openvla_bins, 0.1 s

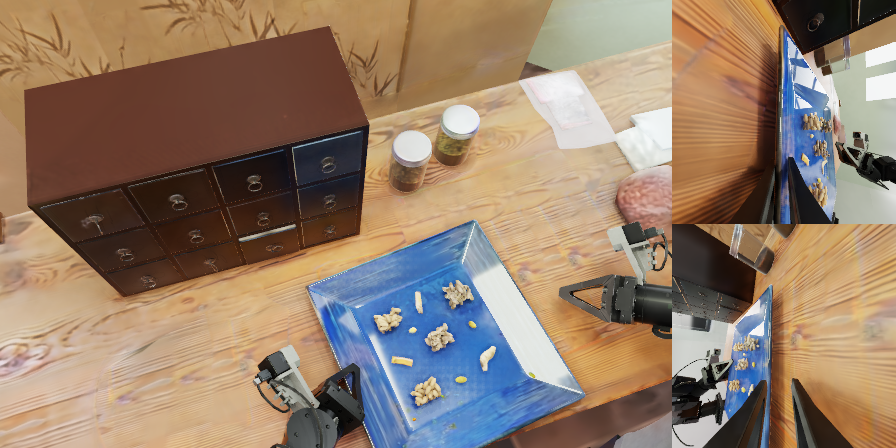R 356 104 798, -82 -8 57, 55 17 82, 27. L 20 219 765, 40 -48 78, 51 -59 -63, 13. Camera 804, 0 -46 -89

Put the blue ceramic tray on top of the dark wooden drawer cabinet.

128 128 128 128 128 128 75 128 128 128 128 128 128 0
